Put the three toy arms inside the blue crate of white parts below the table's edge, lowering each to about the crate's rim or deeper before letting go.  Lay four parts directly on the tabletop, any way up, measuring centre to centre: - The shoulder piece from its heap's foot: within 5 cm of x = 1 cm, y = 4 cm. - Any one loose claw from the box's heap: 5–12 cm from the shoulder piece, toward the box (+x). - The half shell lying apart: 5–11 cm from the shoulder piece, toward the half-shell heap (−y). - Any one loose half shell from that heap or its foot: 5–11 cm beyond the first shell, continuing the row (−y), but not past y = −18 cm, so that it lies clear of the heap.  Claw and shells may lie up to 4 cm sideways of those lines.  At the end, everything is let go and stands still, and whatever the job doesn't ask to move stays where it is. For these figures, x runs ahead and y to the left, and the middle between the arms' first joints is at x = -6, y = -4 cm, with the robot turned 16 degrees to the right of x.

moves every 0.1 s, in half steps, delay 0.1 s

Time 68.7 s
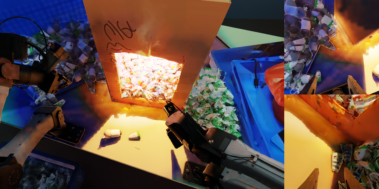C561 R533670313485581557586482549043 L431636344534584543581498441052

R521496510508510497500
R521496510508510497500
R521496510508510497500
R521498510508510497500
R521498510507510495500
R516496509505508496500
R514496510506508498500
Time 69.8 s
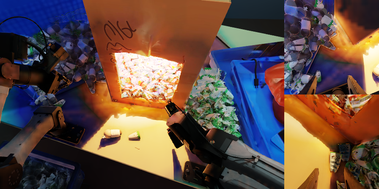C561 R535670314486580558586481547043 L431636344534584543581498441052

R511496507504506499500
R510496505504506499500
R510496505504506499500
R511496507506506498500
R509496507506504498500
R509496507506504498500
R508496505504504499500
R513514512506506500500
R516532520511508500500
R518548521508508499500
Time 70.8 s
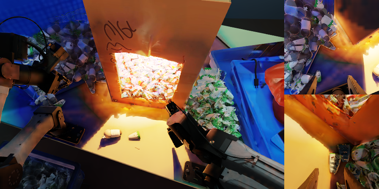C561 R535671315485579560588482545043 L431636344534584543581498441052

R518554519504506494500
R515548518504502492500
R514544514502500493500
R512530510500500494500
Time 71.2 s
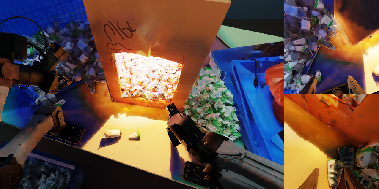C561 R535679318487577562589482542043 L431636344534584543581498441052

R508522505
R505512502
R505508502
R506508500
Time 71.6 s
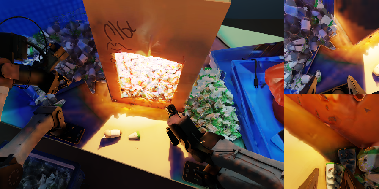C561 R536682319488577562589481541043 L431636344534584543581498441052

R506508500
R508508499
R508508499
R508508497
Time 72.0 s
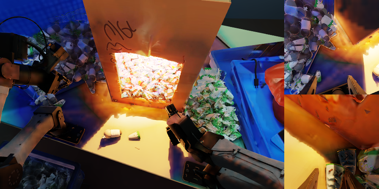C561 R536682320487577563589481541043 L431636344534584543581498441052

R508508497
R508508497
R508508497
R508508497
R508508497
R508508497
R508506497
R508506497
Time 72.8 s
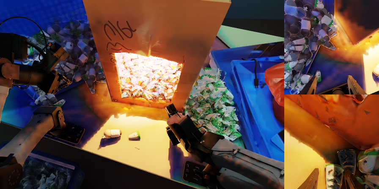C561 R536682320487577563589481542043 L431636344534584543581498441052

R508506497499500496465
R507506495499500496465
R506502498499500498484
R504502499499500498494
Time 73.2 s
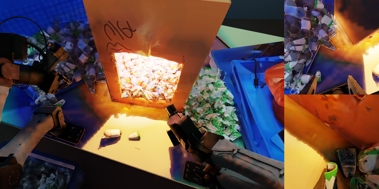C561 R536683320488577563589480542015 L431636344534584543581498441052

R504502499499500498494
R504500499499500498494
R500476496
R497452492
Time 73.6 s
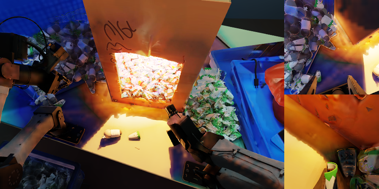C561 R536683319488577562588480542015 L431636344534584543581498441052

R454432485503490503490
R406418481510480509490
R370426475514474514490
R365448469511474513490
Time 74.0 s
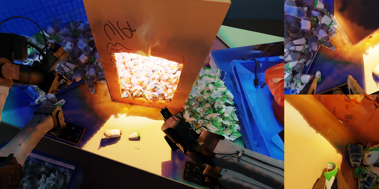C561 R530678312484581557581478554014 L431636344534584543581498441052

R391486476509482512490
R415506489509490514490
R449518500508500510490
R473526501506504504490
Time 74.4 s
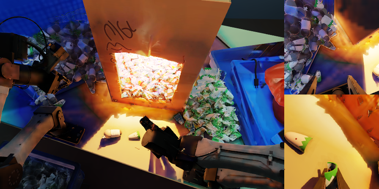C561 R513679307473579555573480565014 L431636344534584543581498441052

R492518503505506502490
R497504503505504502490
R495492504506504504490
R497492503505504502490
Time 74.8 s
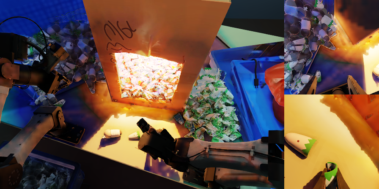C561 R511683307473579555574480565014 L431636344534584543581498441052

R497492503505504502490
R497492503505504502490
R497492503505504502490
R495492504505504502490
R495492504505504502490
R495492504
R495492504
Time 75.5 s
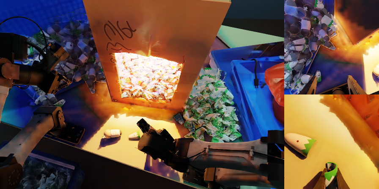C561 R511683307474578556574479564014 L431636344534584543581498441052

R495492504
R494492502
R494492502
R495492504
R495492504
R495492504
R495492504
R495492504
R495492504
R494492502
R494492502
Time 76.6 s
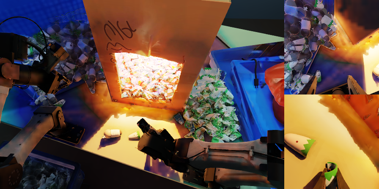C561 R511682307474578557575479563014 L431636344534584543581498441052

R494494502
R494494502
R494494502
R494494502501500502536
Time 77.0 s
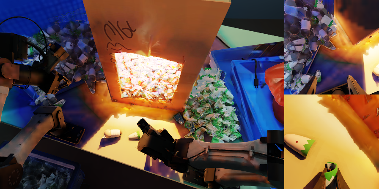C561 R511682307474578557575479563014 L431636344534584543581498441052

R494494502501500502536
R494494500501500502522
R493498494
R497474486
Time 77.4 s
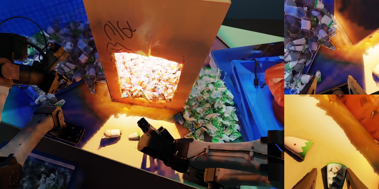C561 R511682308475576559576477561049 L431636344534584543581498441052

R499450481
R493416498502516516500
R477390523509536531500
R472392546516554537500
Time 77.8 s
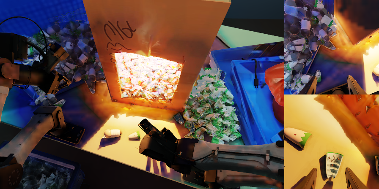C561 R515676306479579558576476560049 L431636344534584543581498441052

R478406557518562538500
R487420564518566536500
R494428570519568534500
R499432585522570532500
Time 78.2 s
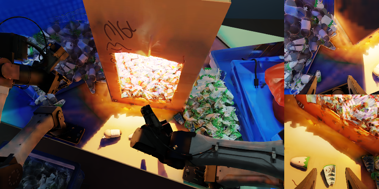C561 R511664313486571568593485535049 L431636344534584543581498441052

R505436596526572531500
R515448616532570522500
R520456629536566517500
R523466620535554508500
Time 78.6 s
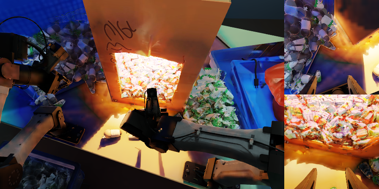C561 R512658329505562578600494499049 L431636344534584543581498441052

R523472602531544503500
R515472565522528501500
R509474537513516501500
R503474520510508503500
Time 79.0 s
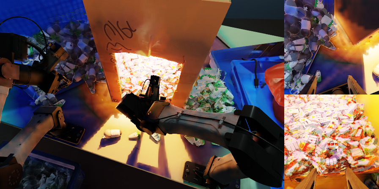C561 R515657342520553582598496478049 L431636344534584543581498441052

R502476516508506504500
R502478516506506504500
R501480515506506504500
R499480515506506504500
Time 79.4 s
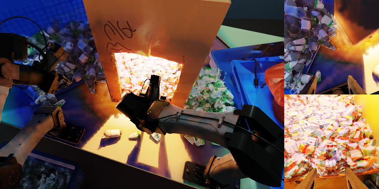C561 R515656343521552583597496477049 L431636344534584543581498441052

R499480515506504504500
R499480515506504504500
R501482515505504502500
R500482513505504502500
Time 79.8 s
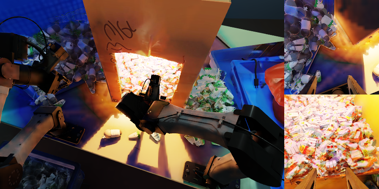C561 R515656343521551583597497477049 L431636344534584543581498441052

R500482513505504502500
R500482513505504502500
R500482513503504503500
R500482513503504503500
R502486512
R502488510
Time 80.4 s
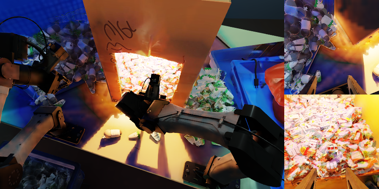C561 R515655343521551583597498476049 L431636344534584543581498441052

R502488510
R501488508
R501488508
R501488508
R501488508
R501488508
R502492506
R502494506
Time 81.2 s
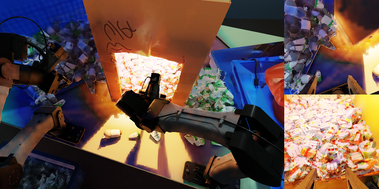C561 R514655344521551584597499476049 L431636344534584543581498441052

R502494506
R509504520502502499509
R519512534502502499509
R524524542
R528542536494498489500
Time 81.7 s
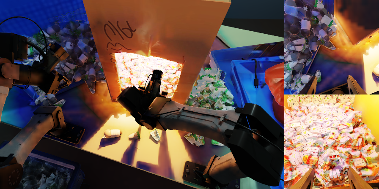C561 R515653349521548585596505473058 L431636344534584543581498441052

R523550528489494487500
R519548523487492488500
R512540515488492490500
R508534510488492491500
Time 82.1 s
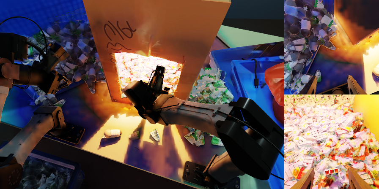C561 R518656355523547585596504472058 L431636344534584543581498441052

R504530500491492493500
R506526498492494495500
R506524493492494495500
R506524493492494495500
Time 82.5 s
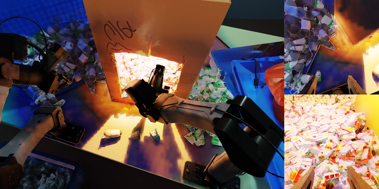C561 R518658356523547585596502473058 L431636344534584543581498441052

R504522494492496495500
R504522494492496496500
R504520494492496496500
R504520494492496496500
R504518494492496496500
R504518494492496496500
R504520494492496496500
R504518494492496496500
R504518494492496496500
R504518494492496496500
R504520494492496496500
R504518494492496496500
